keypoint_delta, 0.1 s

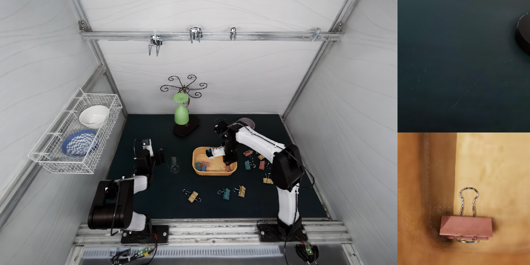R 155 774 458, -1 100 0, -6 0 100, 40. L -247 778 512, -6 42 90, 99 -7 10, 88. Camera 880, 1 77 64, 100 -1 0

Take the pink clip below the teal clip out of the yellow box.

R497505504503500493504501502 L500500500504499501495500500
